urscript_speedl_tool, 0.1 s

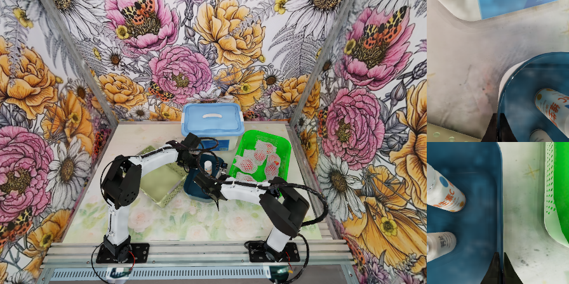R 33 827 419, 11 81 58, 96 7 -27, 3. L -101 824 533, 15 93 32, 97 -8 -24, 3. Camera 879, 0 77 64, 100 -1 0

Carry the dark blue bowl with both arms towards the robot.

speedl(in_tool([0.011, 0.004, -0.009, 0.00, 0.00, 0.00]), a=5) # right
rq_move(255) # right
speedl(in_tool([-0.001, 0.000, -0.010, -0.05, 0.04, 0.03]), a=5) # left
rq_move(255) # left
